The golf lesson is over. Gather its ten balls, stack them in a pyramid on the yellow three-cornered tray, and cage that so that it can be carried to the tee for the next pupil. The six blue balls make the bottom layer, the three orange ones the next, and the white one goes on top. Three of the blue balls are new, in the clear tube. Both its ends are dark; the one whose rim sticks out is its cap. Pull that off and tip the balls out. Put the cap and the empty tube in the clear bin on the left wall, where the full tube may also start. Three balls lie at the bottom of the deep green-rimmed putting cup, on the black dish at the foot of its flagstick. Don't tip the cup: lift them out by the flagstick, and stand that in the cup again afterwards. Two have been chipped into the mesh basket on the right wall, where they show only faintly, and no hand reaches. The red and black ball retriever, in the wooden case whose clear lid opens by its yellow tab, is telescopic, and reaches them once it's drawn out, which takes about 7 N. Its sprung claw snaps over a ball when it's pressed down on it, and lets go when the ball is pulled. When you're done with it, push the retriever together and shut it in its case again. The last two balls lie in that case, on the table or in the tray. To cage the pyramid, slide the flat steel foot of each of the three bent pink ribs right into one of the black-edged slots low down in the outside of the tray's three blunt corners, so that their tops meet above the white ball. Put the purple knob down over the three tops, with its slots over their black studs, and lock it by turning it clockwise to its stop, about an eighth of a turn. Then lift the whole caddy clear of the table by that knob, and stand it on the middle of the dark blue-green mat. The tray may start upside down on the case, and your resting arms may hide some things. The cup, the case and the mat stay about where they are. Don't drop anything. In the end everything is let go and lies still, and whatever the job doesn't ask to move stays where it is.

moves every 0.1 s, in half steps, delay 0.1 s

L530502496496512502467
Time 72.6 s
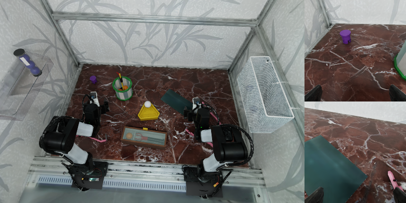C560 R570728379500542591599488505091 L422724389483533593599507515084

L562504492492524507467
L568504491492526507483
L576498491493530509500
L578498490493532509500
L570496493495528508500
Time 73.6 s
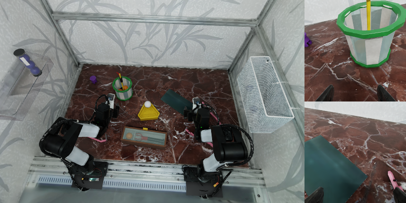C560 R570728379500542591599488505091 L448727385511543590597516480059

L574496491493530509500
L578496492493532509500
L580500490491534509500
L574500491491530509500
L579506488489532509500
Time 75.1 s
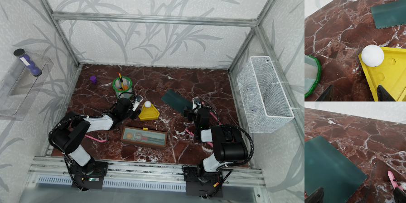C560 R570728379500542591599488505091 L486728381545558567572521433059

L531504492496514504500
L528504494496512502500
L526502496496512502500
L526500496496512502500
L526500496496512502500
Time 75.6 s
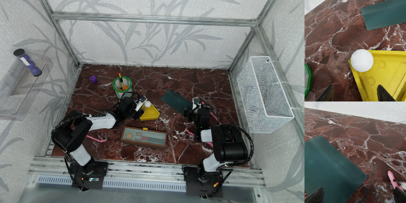C560 R570728379500542591599488505091 L490728380549560563567521429059

L522500496498510502500
L516500497498508500500
L510500497
L510500497
L508498499
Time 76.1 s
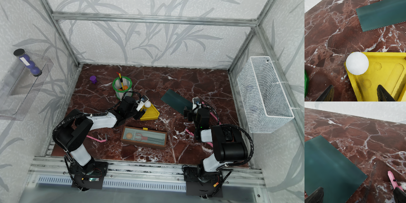C560 R570728379500542591599488505091 L491729379550561562565521427059

L508498499
L508498499
L506498502
hold
hold
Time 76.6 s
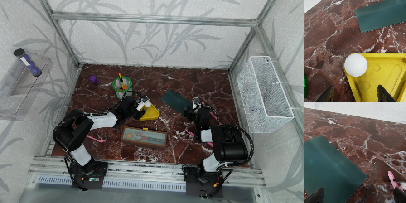C560 R570728379500542591599488505091 L492728379551561561564520426059

hold
hold
L511514513
L520524523
L526528528
L524518528
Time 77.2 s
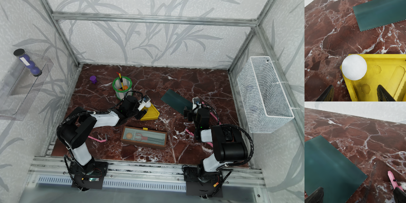C560 R570728379500542591599488505091 L494734381550564559563520425059

L520502525506498496500
L518496525508498495500
L516496521508498495500
L514498521506498496500
L511500519506498498500
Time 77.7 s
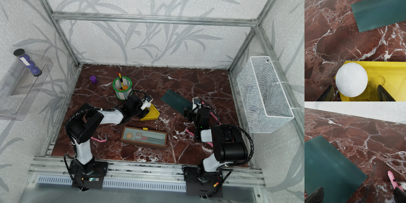C560 R570728379500542591599488505091 L498736384550564558563520425059

L512500521506498498500
L512500521506498496500
L509498517506498498500
L503496512506498498500
L501496508
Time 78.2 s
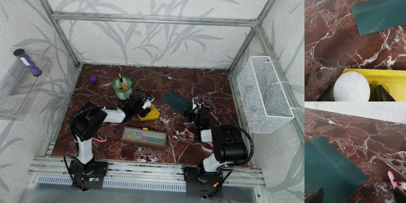C560 R570728379500542591599488505091 L500738386551563559563520425059

L498496506
L498496506
L498496506
L498498504
hold
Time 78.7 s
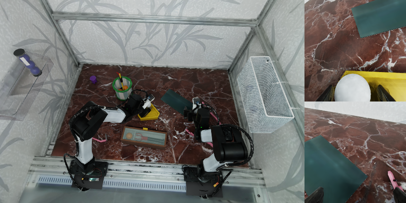C560 R570728379500542591599488505091 L500737387551562560563520425059

hold
L496504498
L496506498
L496506496
L496506496
L496506496
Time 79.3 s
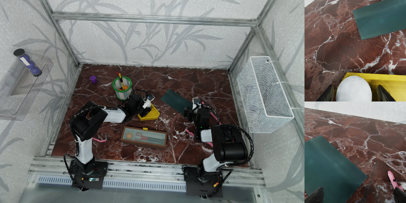C560 R570728379500542591599488505091 L500737387551561560563521425059

L498502498
hold
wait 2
R500500500500500500495 L500500500498500500495
R500500500500500500495 L500500500498500500495
R500500500500500500490 L500500500498500500490
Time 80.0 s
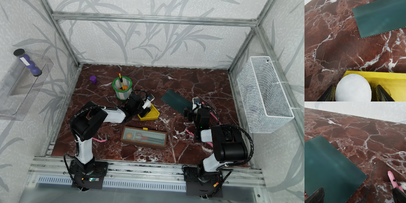C560 R570728379500542591599488505086 L500737387551561560563521425054

R500500500500500500490 L500500500498500500490
R500500500500500500490 L500500500500500500490
R500500500500500500490 L500500500500500500490
R500500500500500500490 L500500500500500500490
R500500500500500500490 L500500500498500500490
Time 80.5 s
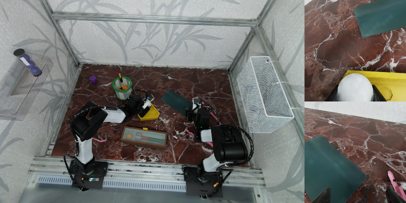C560 R570728379500542591599488505067 L499737387550561561564521426042

R500500500500500500490 L502500500498500500495
R500500500500500500490 L502500500500500500495
R500500500500500500490 L502500500500500500495
R500500500500500500490 L502500500500500500505
R500500500500500500490
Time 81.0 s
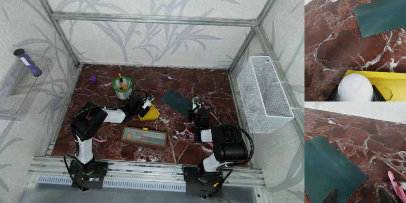C560 R570728379500542591599488505048 L499737387550561561564521426042

R500500500500500500490
R500500500500500500490
R500500500500500500490
R500500500500500500490
R500500500500500500491
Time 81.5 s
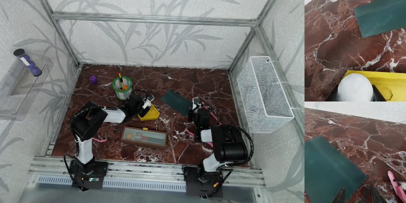C560 R570728379500542591599488505029 L499737387550561561564521426042

R500500500500500500494
hold
hold
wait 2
R474500500490494497500 L498470500
R450500502480488495500 L496440498
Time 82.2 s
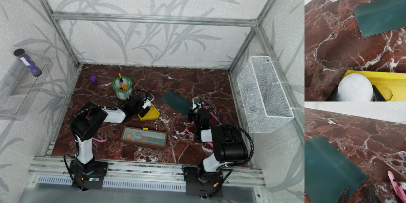C560 R569729379500543590599488506024 L500737387550562561564521426042

R438496502473486494500 L496422498
R438494502472486494500 L467424492
R443508494465488492500 L443436488506500494500
R445520488461490491500 L420458480504502496500
R463520487467494492500 L427480483
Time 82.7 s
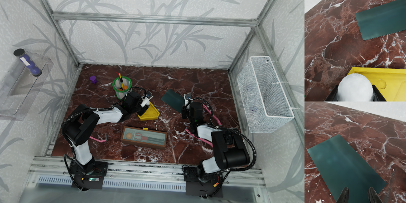C560 R555726381491555583597487520024 L494729385550563560564520426042

R465516486467494492500 L429488483
R461516487467494492500 L430486479506504496500
R447512490465490492500 L416486476508504495500
R457514489470492494500 L433476487510502493500
R461524485467494492500 L439470490514504493500
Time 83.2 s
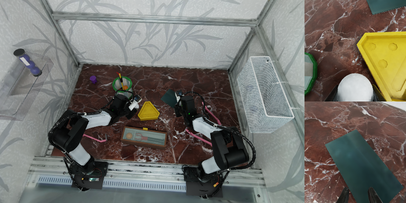C560 R545724382486566574595487530024 L477732380547567558565518426042

R459526483463492491500 L439470486514506493500
R447522486461490491500 L422476481514506493500
R459516487469492492500 L437478486512506493500
R461516483467492492500 L441480484512508495500
R458522477465490492500 L438482480512510495500
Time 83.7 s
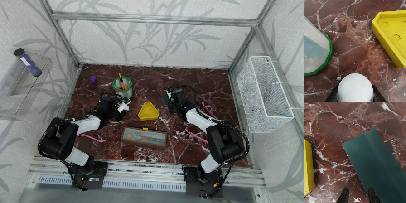C560 R536725382485577562592488538024 L464732377547566559566518427042

R447518482461488491500 L424486473510508495500
R457516481467490492500 L438486476510508495500
R448516478461488493500 L448502474508510497500
R444520474457486491500 L454514473508512497500
R444518476459486491500 L456518475506510498500
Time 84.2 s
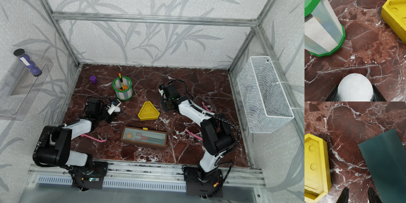C560 R524725383484587547588491547024 L449733374547565560566518428042

R450518470461488491500 L477514486508510497500
R463520465463490491500 L498506494512510497500
R470518468465492490500 L506508496510510497500
R476518470469492492500 L504506498510506495500
R480518469471494492500 L502500502512506495500
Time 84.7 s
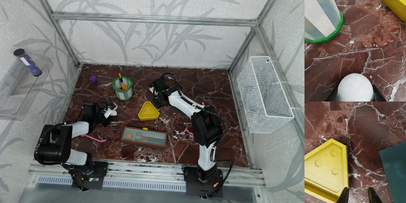C560 R514725383484593533583495555024 L446738371548566558565518426042

R484518471473494494500 L502498502512504495500
R488516475477496494500 L500494502510504497500
R494514476482498495500 L498498502510502497500
R500514476484498495500 L498502502510502497500
R500514478488498497500 L500508500510502497500
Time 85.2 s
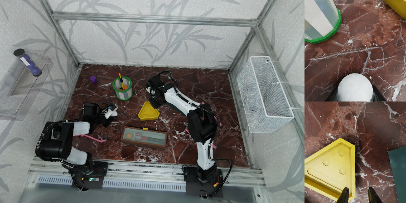C560 R512725382485595527582497557024 L446740372549565558564518426042

R501512482488498497500 L500502500508502497500
R499512484490500497500 L498498498508502497500
R499510486492500499500 L498498494
R499508488494500498500 L498498494
R500504494 L497498492
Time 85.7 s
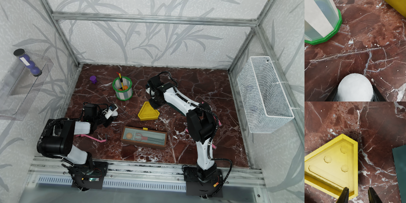C560 R511726380485596523582499558024 L447741373550563560564520426042

L497498492
L498498494
L498498496
R500496504 L498498496
R500498502
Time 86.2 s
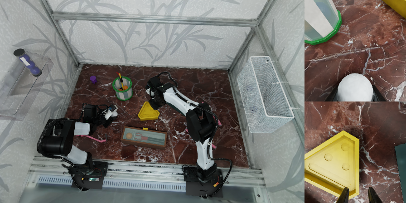C560 R512727380486597522582499557024 L446741372551562560564520426042

hold
hold
hold
hold
L500498502500500500517
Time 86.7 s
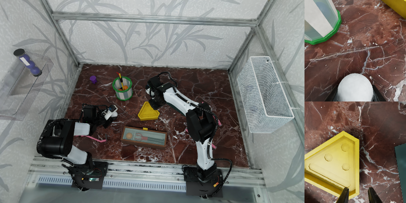C560 R512727380486597522582499557024 L446741371551562560564520426044

L500498502500500500517
L500498502500500500511
hold
hold
hold
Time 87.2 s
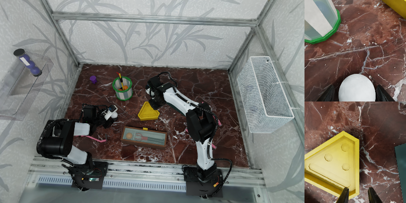C560 R512727380486597522582499557024 L446741371551562560564520425058

R498526504 L500480504
R495548508 L500464504
R493560509 L500456506
R494560506 L500456506
R494546504 L500466500
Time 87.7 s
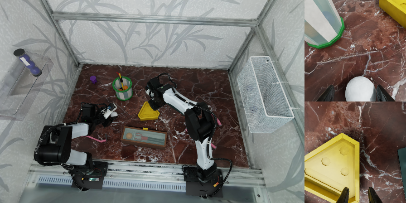C560 R511733380486597521582499557024 L446734372551560562564522426058

R494530506 L500472496494500500500
R494524506 L500476498
R496526502 L500480498
R498528500 L500484500
R500528498 L500482500
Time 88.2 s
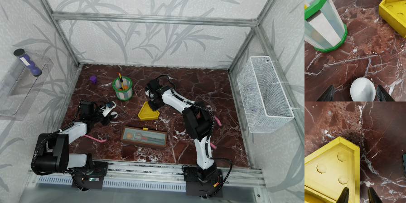C560 R510735382485596523582499557024 L446729371550562560564521426058

R500528498 L500478504
R500528498 L500476504
R500526498 L500482506
R500522496 L502488504
R500518496 L502494504
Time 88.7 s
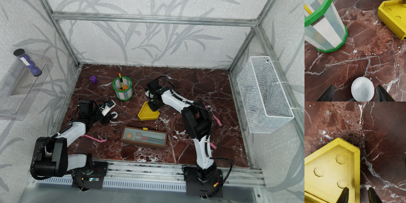C560 R510737382485596523582499557024 L446727371550562560564520426058

R502518496 L502492506
R502518496 L503490508
R502516496 L503490508
R502512496 L501492508
R500504498 L500496504
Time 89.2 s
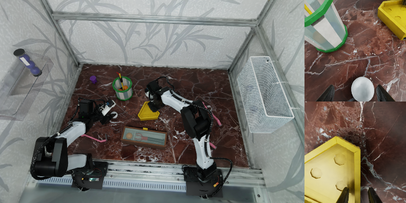C560 R510739382486597521582499557024 L446726372550562560564520426058

L502498502
hold
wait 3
R500498500500500500476 L500500500500500500508
R500498500500500500476 L500500500500500500508
R500498500500500500492 L500500500500500500505
